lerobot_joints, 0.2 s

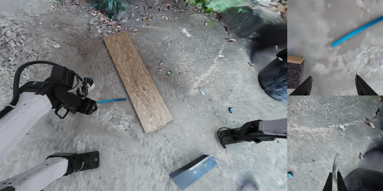R joints -38 94 97 -76 -26 -69, 317 -555 251, 49 18 -85, 55 -83 14, 7. L joints -10 81 50 -53 12 17, 237 327 70, 7 -21 -98, -45 -88 15, 69. Camera 60 134 632, 33 -12 -93, -15 -99 8
{"right_j1.pos": -38.3, "right_j2.pos": 93.9, "right_j3.pos": 97.2, "right_j4.pos": -76.1, "right_j5.pos": -26.1, "right_j6.pos": -69.5, "right_grip.pos": 7, "left_j1.pos": -9.5, "left_j2.pos": 81.4, "left_j3.pos": 50.3, "left_j4.pos": -53.3, "left_j5.pos": 11.6, "left_j6.pos": 16.7, "left_grip.pos": 75}

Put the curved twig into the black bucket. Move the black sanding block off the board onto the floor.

{"right_j1.pos": -39.5, "right_j2.pos": 90.9, "right_j3.pos": 103.8, "right_j4.pos": -78.6, "right_j5.pos": -31.7, "right_j6.pos": -64.9, "right_grip.pos": 1, "left_j1.pos": -13.2, "left_j2.pos": 78.7, "left_j3.pos": 48.4, "left_j4.pos": -52.2, "left_j5.pos": 13.0, "left_j6.pos": 8.0, "left_grip.pos": 75}
